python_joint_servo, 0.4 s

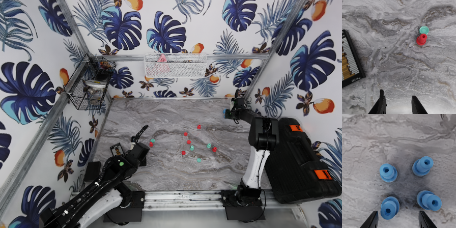R joints -7 125 86 -14 0 0, 539 -377 47, 59 -9 -80, -14 -99 0, 47. L joints -39 45 35 -52 -24 -36, 193 241 133, 59 7 -81, 8 -100 -2, 33. Camera -117 61 884, 63 0 -78, -1 -100 -1
right.servo_j([-0.126, 2.175, 1.503, -0.248, 0.008, 0.001])
right.gripper.move(0.047)
left.servo_j([-0.674, 0.778, 0.603, -0.906, -0.424, -0.626])
left.gripper.move(0.033)

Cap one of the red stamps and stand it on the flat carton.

right.servo_j([-0.226, 1.947, 1.449, -0.386, 0.007, -0.003])
right.gripper.move(0.048)
left.servo_j([-1.017, 1.248, 0.792, -0.643, -0.517, -0.768])
